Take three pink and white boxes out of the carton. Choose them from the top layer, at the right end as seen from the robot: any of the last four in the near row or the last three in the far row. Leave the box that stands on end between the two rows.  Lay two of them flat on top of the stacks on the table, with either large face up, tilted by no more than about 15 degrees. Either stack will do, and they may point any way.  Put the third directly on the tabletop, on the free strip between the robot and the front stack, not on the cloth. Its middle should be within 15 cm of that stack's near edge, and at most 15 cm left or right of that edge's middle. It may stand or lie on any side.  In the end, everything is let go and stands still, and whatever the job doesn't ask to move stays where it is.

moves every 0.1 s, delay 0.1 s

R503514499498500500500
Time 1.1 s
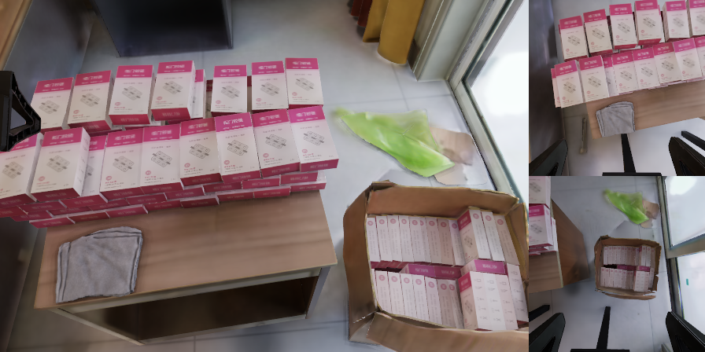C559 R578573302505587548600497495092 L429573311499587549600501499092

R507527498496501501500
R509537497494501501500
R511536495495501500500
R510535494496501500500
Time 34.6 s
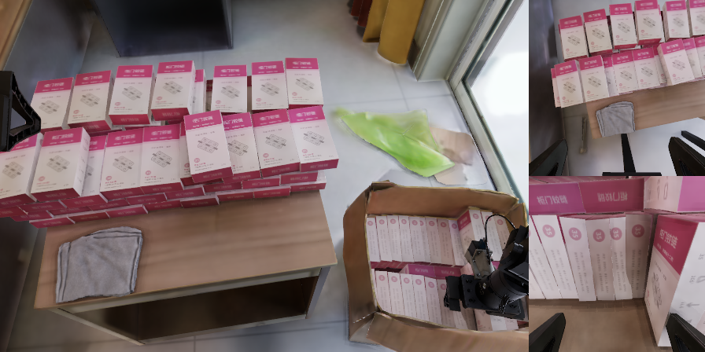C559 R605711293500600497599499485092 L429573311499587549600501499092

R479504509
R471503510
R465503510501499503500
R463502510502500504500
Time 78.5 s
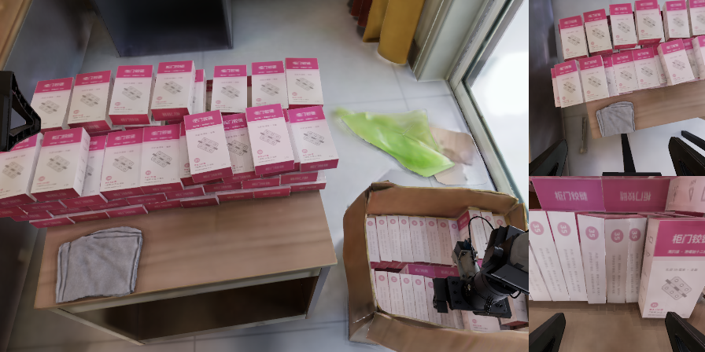C559 R600712293503600497599497489092 L429573311499587549600501499092

R510491508508501501500
R518488508510500501500
R525484509511499501500
R520484513510498500500
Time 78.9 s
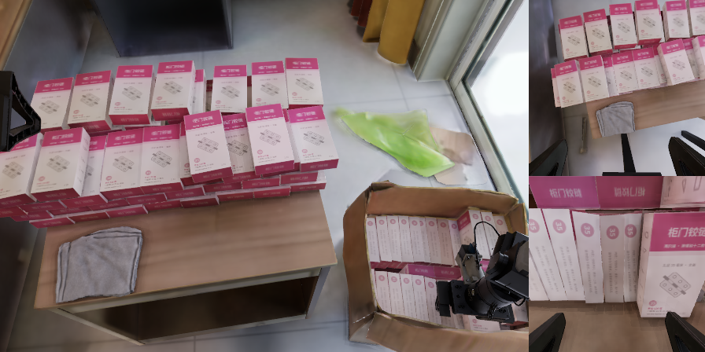C559 R603712291502600501599498487092 L429573311499587549600501499092

R518486517511496500500
R516489516511496500500
R516490513510497500500
R513491511508498500500
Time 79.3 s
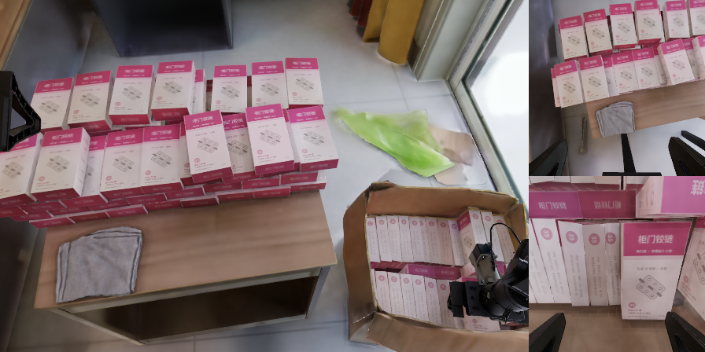C559 R609711292503600509599498488092 L429573311499587549600501499092

R510491512507497500500
R510492513507497500500
R511492513508498500500
R513493513508498500500
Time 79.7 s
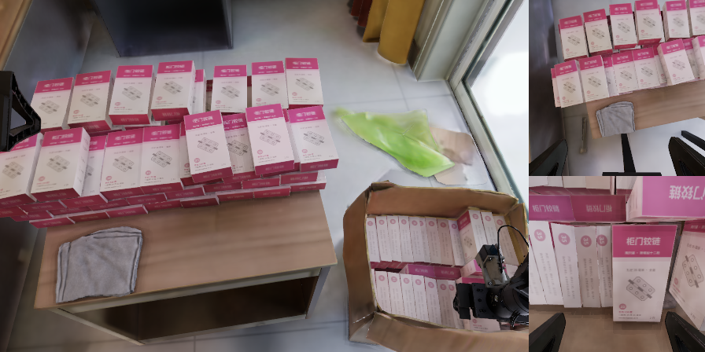C559 R611711292503599512599498489092 L429573311499587549600501499092

R513493512508498500500
R512494512507498500500
R509494513506498500500
R506494514505499500500
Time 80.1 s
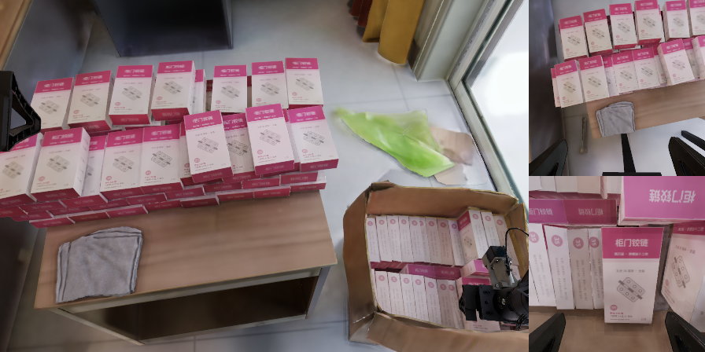C559 R613710292503599515599499490092 L429573311499587549600501499092

R506494514505499500500
R506495514505499500500
R506495514505499500500
R505495512504499500500
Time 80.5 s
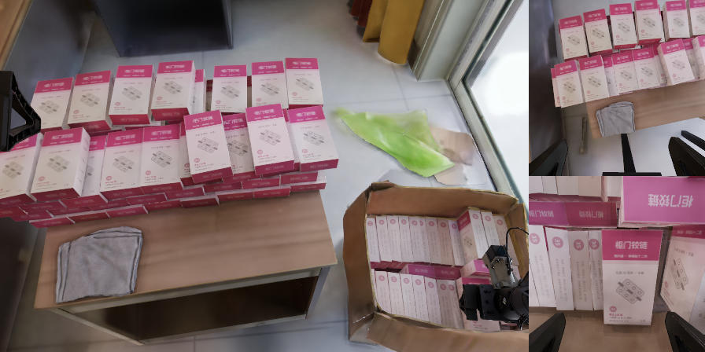C559 R614710294502598517600499491092 L429573311499587549600501499092

R504496508
R503497505
R502497503
R502497501
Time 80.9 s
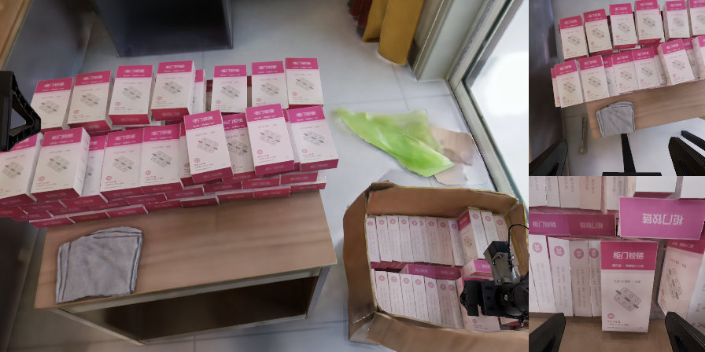C559 R614710295502598519600500491092 L429573311499587549600501499092

R502497501
R502498501
R501498500
hold
hold
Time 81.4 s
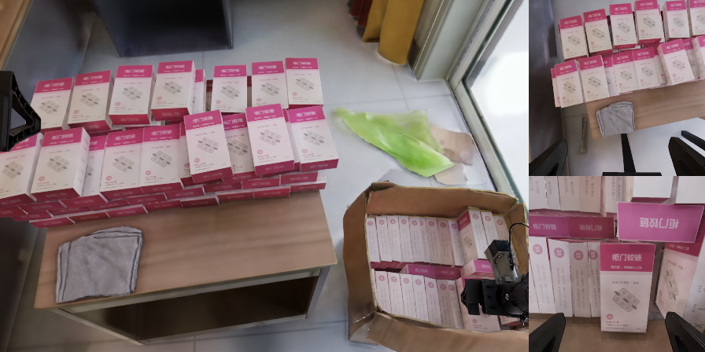C559 R615709295502598519600499491092 L429573311499587549600501499092

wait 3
R501513499500502500500
R504525498
R503533498500503500500
R496540491498502502500
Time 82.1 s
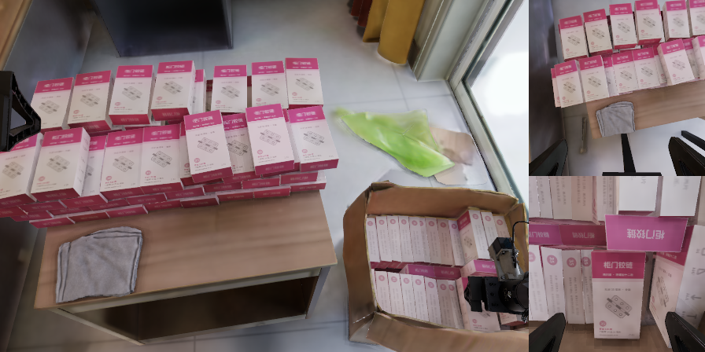C559 R619712298505597522599497490092 L429573311499587549600501499092

R489537488496502503500
R490532490497501503500
R491526493498502502500
R489523494
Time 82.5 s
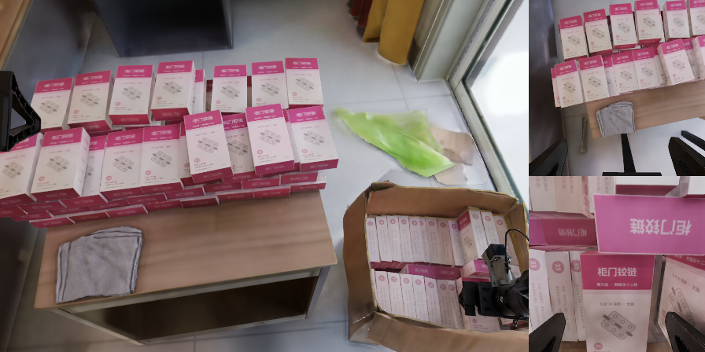C559 R618719297504598521599498490092 L429573311499587549600501499092

R487521493498501502500
R486520492497501502500
R488518492497502502500
R489516492498502502500
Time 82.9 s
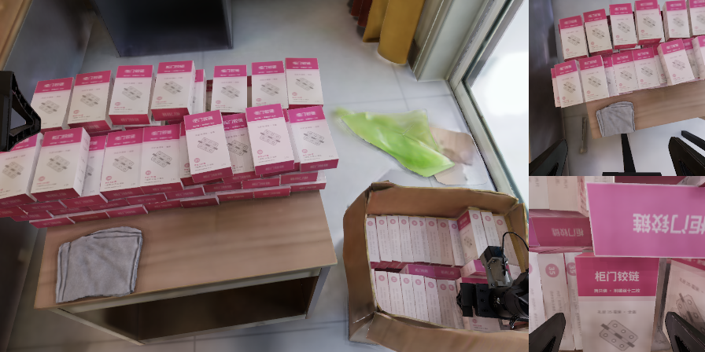C559 R617721296504598521599498489092 L429573311499587549600501499092

R489515493498501502495
R489514492497501502495
R489514492497501502490
R489514492497501502490
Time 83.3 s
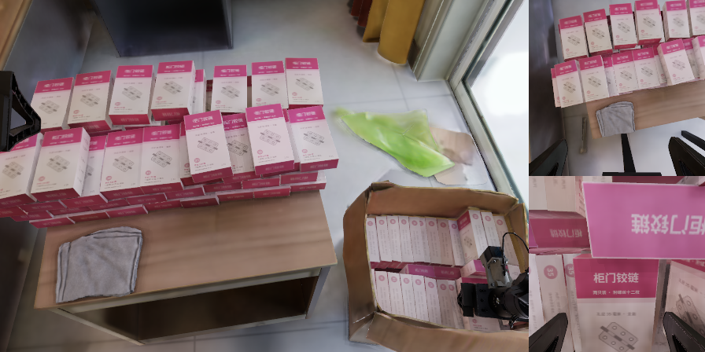C559 R617722296504598521599498489084 L429573311499587549600501499092

R489512493498501502490
R493507496499500501490
R497503499499500500490
R497502499499500500490
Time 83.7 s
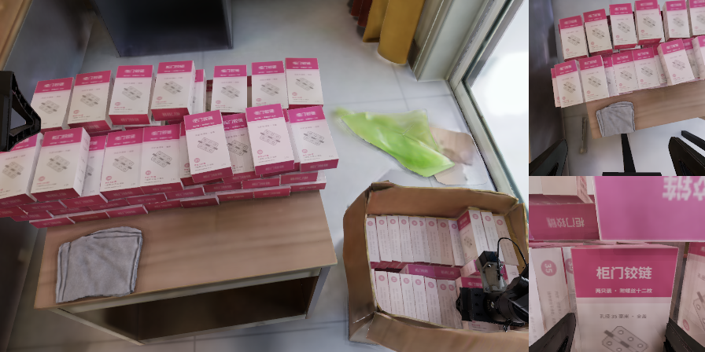C559 R616724295504598520599499488069 L429573311499587549600501499092

R497501499499500500490
R497501499500499501490
R498501499500499501490
R498501499500499501490
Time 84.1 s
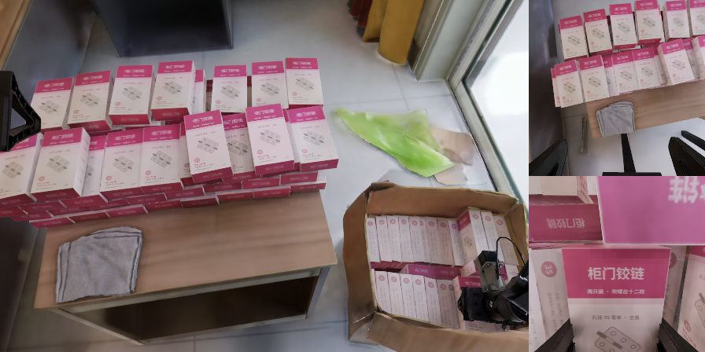C559 R615725295504598519599499488061 L429573311499587549600501499092

R498501499500499501490
R498501499500499501495
R498500499500500501495
R497488499500500501495
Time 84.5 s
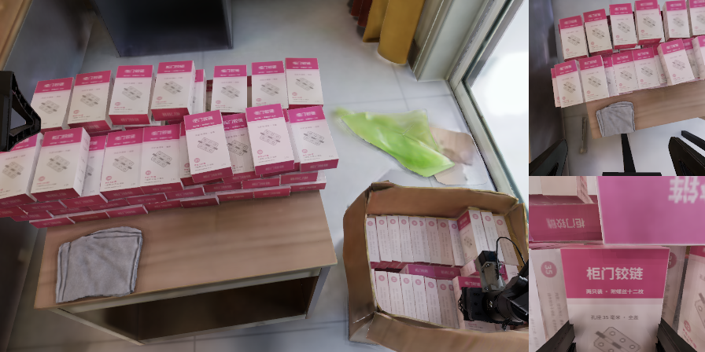C559 R615725295504598519599499488061 L429573311499587549600501499092

R497475500500500501505
R497454502
R502435509
R511422518505500495500
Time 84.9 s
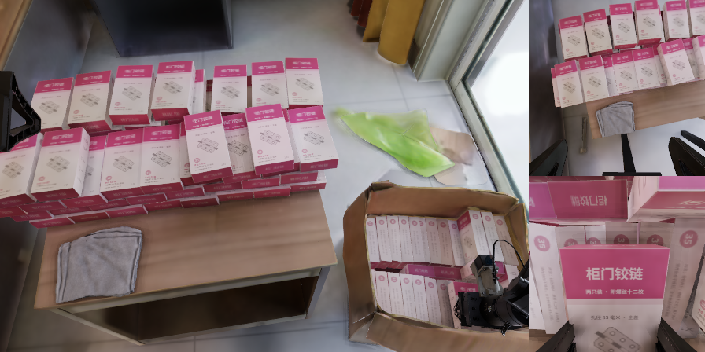C559 R610714292498599516599503490061 L429573311499587549600501499092

R513420517505502495500
R511424515504502495500
R510428514504502495500
R510449512505502495500
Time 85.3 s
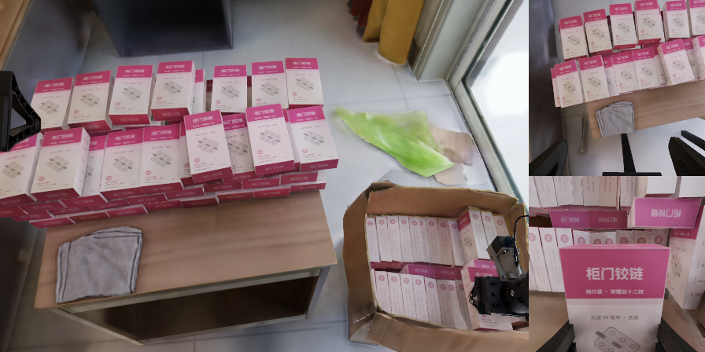C559 R611693294499599516599503490061 L429573311499587549600501499092

R511469510504502495500
R508484505503502496500
R506487503502502497500
R507487504502502497500
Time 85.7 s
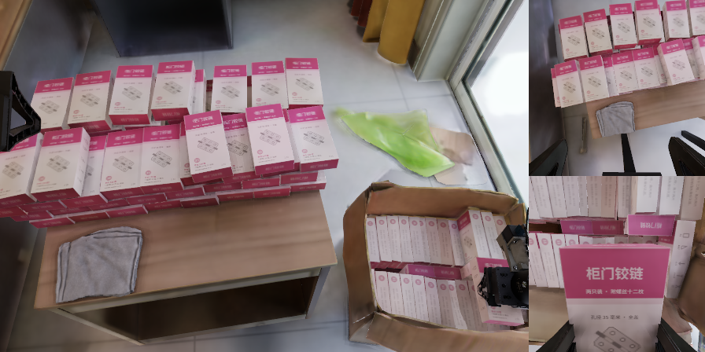C559 R611691295500599517599502490061 L429573311499587549600501499092

R508487505503502496500
R507488505502501496500
R506491504502501497500
R505495502
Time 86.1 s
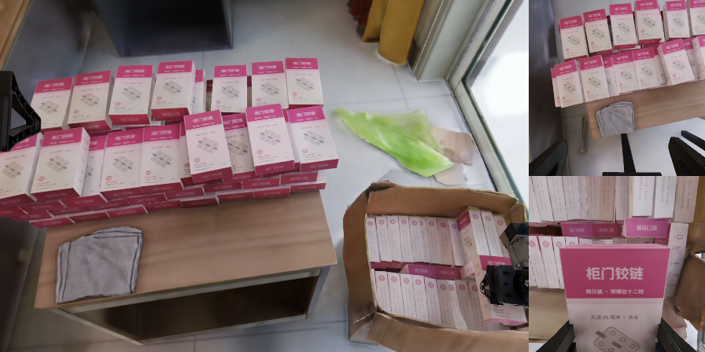C559 R612688296502598519599500488061 L429573311499587549600501499092

R502499500
hold
hold
hold
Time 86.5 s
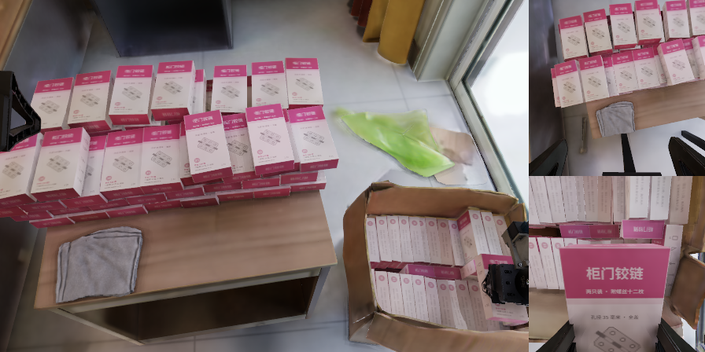C559 R612688296503598519599500488061 L429573311499587549600501499092

hold
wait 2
R497487502
R493474504
R483457509500498500500
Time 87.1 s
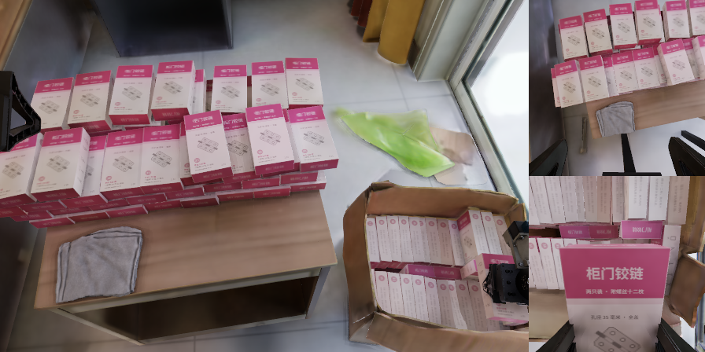C559 R611682296503598519599499488061 L429573311499587549600501499092

R475449514501497500500
R465448515501489500500
R460451515500483500500
R455456513500479500500
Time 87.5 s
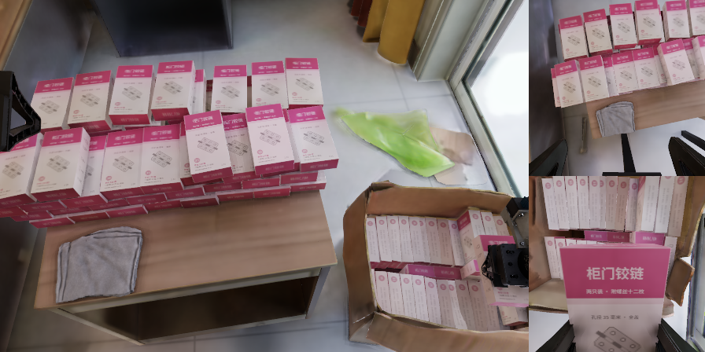C559 R600664301500598519600500501061 L429573311499587549600501499092

R453458515500476500500
R453457517501474500500
R453456521502474500500
R454454526504473499500
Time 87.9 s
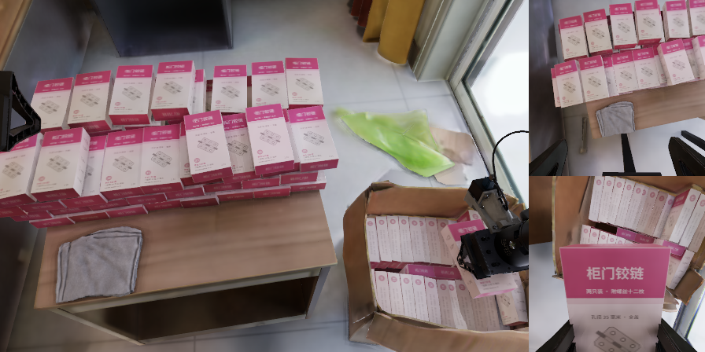C559 R585653302495599515597501523061 L429573311499587549600501499092

R451454527505473500500
R454461522505476500500
R458468519504479501500
R460472516503481501500
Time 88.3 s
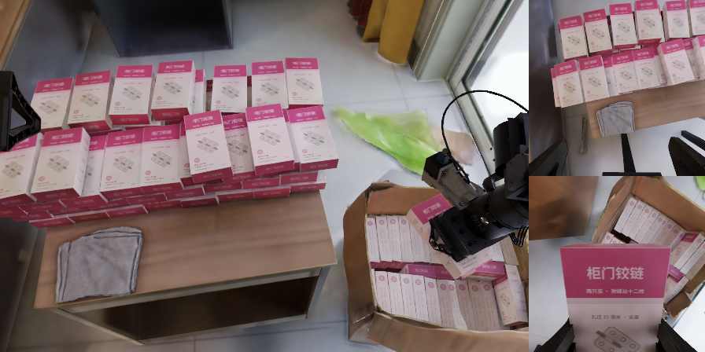C559 R570641307492599515588499548061 L429573311499587549600501499092

R472480514503487501500
R470481513503487502500
R466480510502486502500
R458478511502483502500
